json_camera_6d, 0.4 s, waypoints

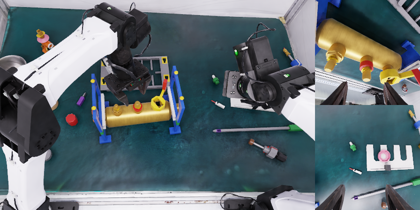R 237 -58 661, 13 -13 98, 99 13 -12, 65. L -68 -25 664, 14 60 79, 78 -56 29, 52. Camera 724, 5 -44 -90
{"right": {"position": [0.237, -0.058, 0.661], "rotation": [0.108, -0.984, -0.142, 0.985, 0.125, -0.118], "gripper": 0.065}, "left": {"position": [-0.068, -0.025, 0.664], "rotation": [-0.609, -0.575, 0.546, 0.781, -0.556, 0.285], "gripper": 0.052}}

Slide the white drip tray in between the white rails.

{"right": {"position": [0.333, -0.055, 0.787], "rotation": [0.388, -0.903, 0.186, 0.921, 0.371, -0.122], "gripper": 0.066}, "left": {"position": [-0.067, -0.025, 0.664], "rotation": [-0.609, -0.575, 0.546, 0.781, -0.555, 0.285], "gripper": 0.053}}
